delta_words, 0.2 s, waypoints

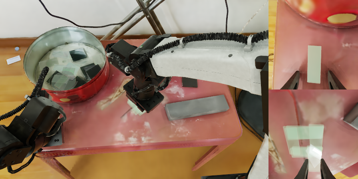R 40 542 247, -1 100 0, 68 1 -73, 22. L -229 567 175, -6 89 45, 99 1 12, 50. Camera 582, 3 87 49, 100 -3 0

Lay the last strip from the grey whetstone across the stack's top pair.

R right 2 down 15 near 1 tipnear 1 tipright 1 close 6 L right 0 open 1
